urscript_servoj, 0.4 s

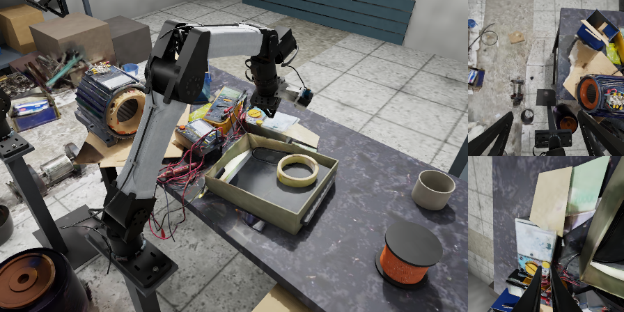R joints 0 125 110 -56 -1 73, 503 -299 96, 32 2 -95, -91 -28 -31, 15. L joints 12 78 97 -83 7 11, 279 342 293, 45 -2 -89, -1 -100 2, 95. Camera -205 -760 635, 59 50 -64, 64 -76 0
servoj([0.0058, 2.1895, 1.9269, -0.9820, -0.0112, 1.2826]) # right
rq_move(215) # right
servoj([0.2132, 1.3539, 1.6853, -1.4522, 0.1158, 0.1948]) # left
rq_move(0) # left

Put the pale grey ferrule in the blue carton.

servoj([-0.0059, 2.2086, 1.9120, -0.9951, 0.0220, 1.3344]) # right
rq_move(217) # right
